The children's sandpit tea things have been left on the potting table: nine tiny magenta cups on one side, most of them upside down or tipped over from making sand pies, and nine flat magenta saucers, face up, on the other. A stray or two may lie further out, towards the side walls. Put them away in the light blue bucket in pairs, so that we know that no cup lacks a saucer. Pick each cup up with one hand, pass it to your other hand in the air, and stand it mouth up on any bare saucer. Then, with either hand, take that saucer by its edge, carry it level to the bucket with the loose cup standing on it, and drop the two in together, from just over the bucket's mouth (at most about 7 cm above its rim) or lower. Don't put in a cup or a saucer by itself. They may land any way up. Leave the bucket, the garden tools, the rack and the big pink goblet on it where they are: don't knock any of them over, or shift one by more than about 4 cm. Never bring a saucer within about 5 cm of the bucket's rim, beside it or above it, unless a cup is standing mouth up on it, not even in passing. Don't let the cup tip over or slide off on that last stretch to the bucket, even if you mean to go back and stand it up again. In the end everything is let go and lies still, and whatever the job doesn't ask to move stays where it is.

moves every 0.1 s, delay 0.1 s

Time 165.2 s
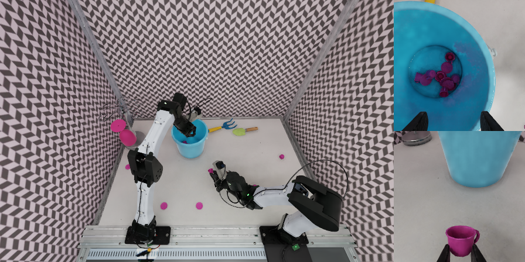C550 R515698345442541571580510559021 L490668384537591517563489423051

R505477510507509508500 L521492464490500491500
R504479509506507507500 L521490464491500490500
R503480508506506506500 L524496463490501489500
R503480508506506506500 L525504462488501489500
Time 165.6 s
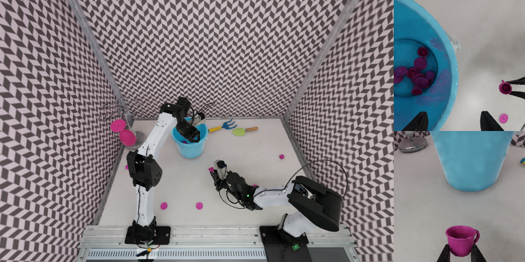C550 R516697346444539573582511557021 L496667374544590507561476425051

R503481507506505506500 L523507469489500490500
R502484505504504505500 L524512473490500489500
R501488502503502504500 L524516476491500488500
R500491501502501502500 L522515479492500488500
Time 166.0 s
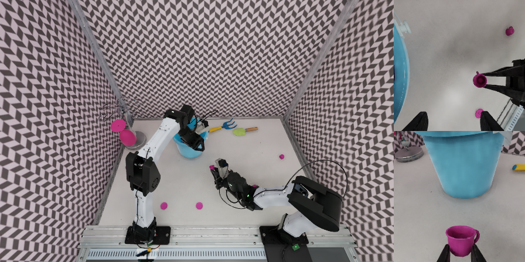C550 R517694347446535577584512554021 L501672364549587495559462429051

R499495500 L522514483493500488500
L521512488495500488500
L518511489496500489500
L516508491497501491500
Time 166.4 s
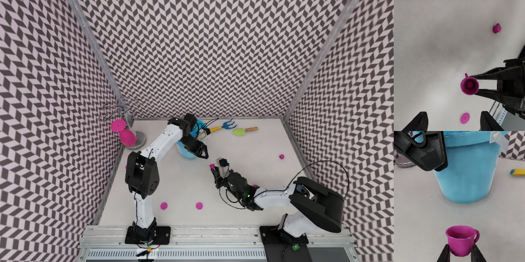C550 R517692348446532578584512553021 L506680357557581484556448435051

L514504493499501492500
L512501495500501493500
L509502495500501494500
L508501495500501495500
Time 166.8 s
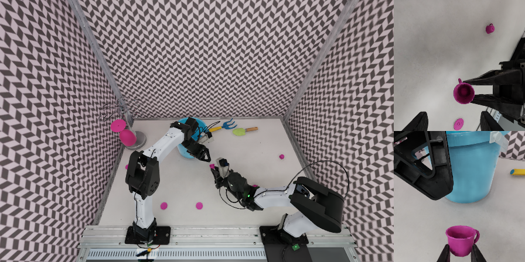C550 R517692348446532578584512553021 L509683355560577481553443437051

L508502495499501495500
L508502494499501495500
L508504494499500495500
L507504494499500496500
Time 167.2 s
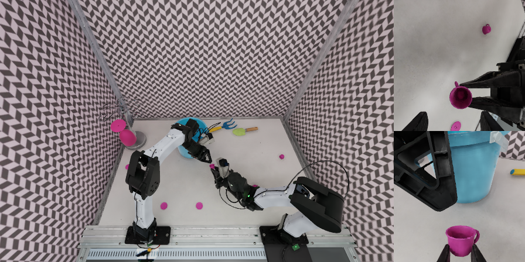C550 R517692348446532578584512553021 L510684354562576480552441438051

L505501496500500497500
L504497498502501497500
L503496499502501497500
L503496498502501497500
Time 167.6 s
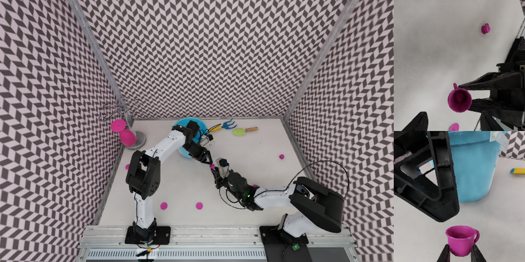C550 R517693348446533578584512553021 L511686353563575479551439439051

L503497498502501497500
L502497498
L502497499
L502497499
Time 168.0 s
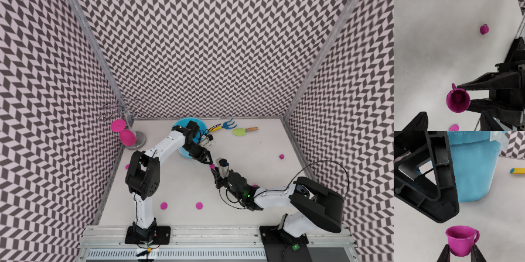C550 R517693348446533577584512553021 L511685352564574479550439439051

L501499500
hold
hold
hold
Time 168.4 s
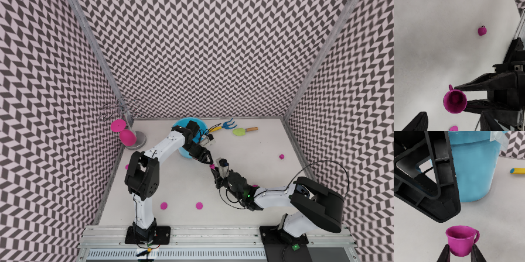C550 R517693348446533577584512553021 L512685352565573480549439438051

L502504498
L505507497
L508509496499500499500
L508508497
L508507499
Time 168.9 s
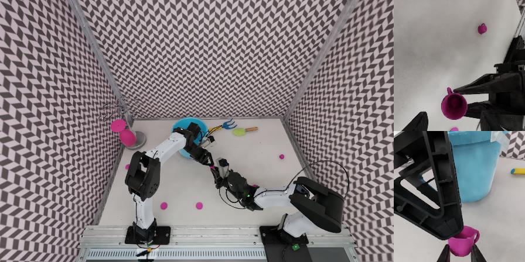C550 R516693348446533577584512553021 L513687351565573478548439437051

L507506500
L507506501
L506506501
L505506501
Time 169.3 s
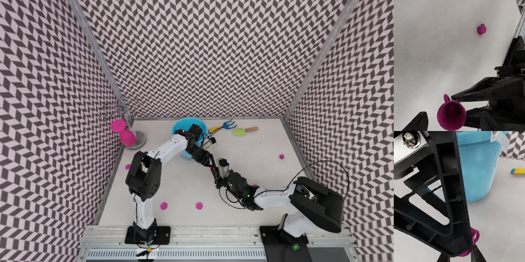C550 R516693348446533577584512553021 L515688350565573478548438437051

L504506500
L503505501
L501505501
L501504501498499500494
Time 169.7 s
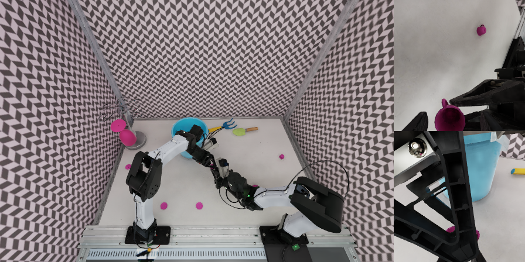C550 R516693348446533577584512553021 L516689350566572479547438437051

L500504501498499500494
L500505501498499501487
L500505501498499501487
L500505501498499501491
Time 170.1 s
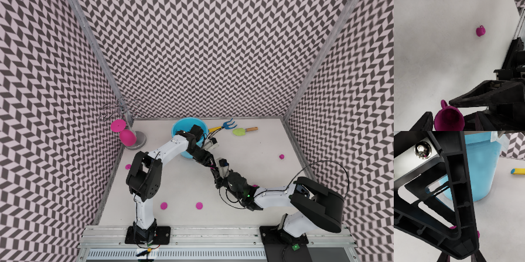C550 R516693348446533577584512553021 L516689350566572479547438437035

L500505501
L500504500
L500504500
L500503500
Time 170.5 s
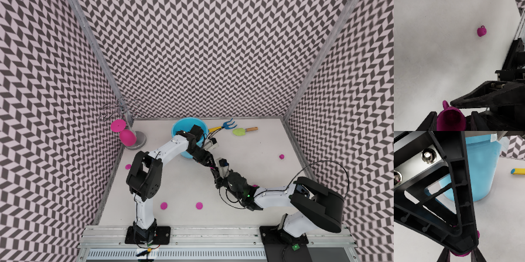C550 R516693348446533577584512553021 L516690350566572478548438438033

L499501500500500500494
L500500500500500500494
L500500500500500500488
L500499500500500500491
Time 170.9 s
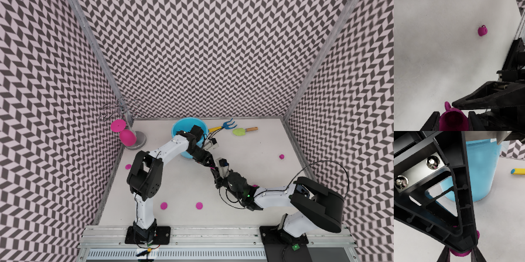C550 R516693348446533577584512553021 L516690350566572478548438439025

L500499500500500500493
L500499500500500500494
L501499500500500500494
L501499500501500500504
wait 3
R500500500500500500515
R500500500500500500515
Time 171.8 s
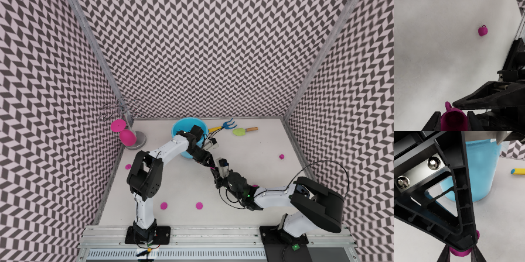C550 R516693348446533577584512553025 L516690350566572478549438439025

R500500500500500500510
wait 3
R502499497 L498500502
R503498495 L497500503
R507497490 L496501505
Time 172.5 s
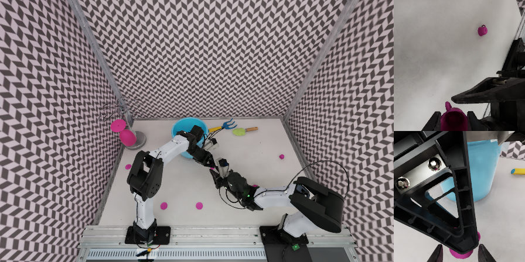C550 R516692347446533577584512554035 L516690350566572478549437439025

R512496487 L494502508
R523501483499501498500 L488504500504501501500
R531507482497501497500 L482506493508501502500
R541514484495500494500 L477510481512501504500
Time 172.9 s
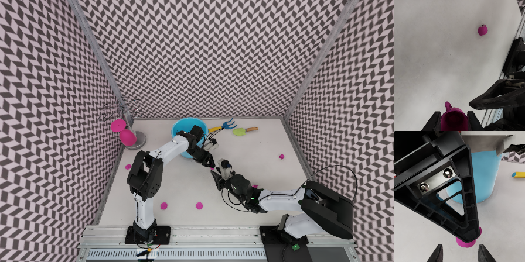C550 R520689343443531577582513555035 L515692348565573477548438438025

R546518487494499492500 L476507476517501505500
R548521488493498491500 L480506476522501505500
R536522489493498491500 L488504487519501504500
R534526487492496490500 L489507488519501505500
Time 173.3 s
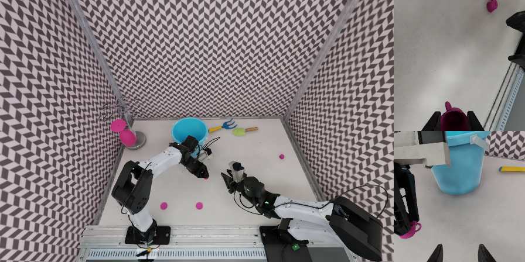C550 R533689340445534577583512554035 L507696335560578485550448431025

R537529486491495489500 L486510489519500505500
R546531485490495489500 L481513480520500507500
R534527485492494490500 L486507488517499505500
R531530482491493490512 L487506491518499505500
